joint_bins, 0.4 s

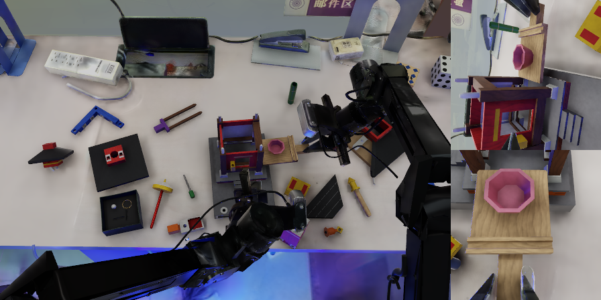R joints 4 138 120 -76 -41 -95, 448 -174 66, -9 65 -75, 99 11 -3, 17. L joints -61 104 62 8 -40 53, 327 -55 129, 86 -24 -46, -49 -12 -86, 0. Camera 0 -2 862, 48 1 -88, -1 -100 -1

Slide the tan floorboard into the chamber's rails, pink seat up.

131 123 120 137 127 136 5 128 128 128 127 128 128 0
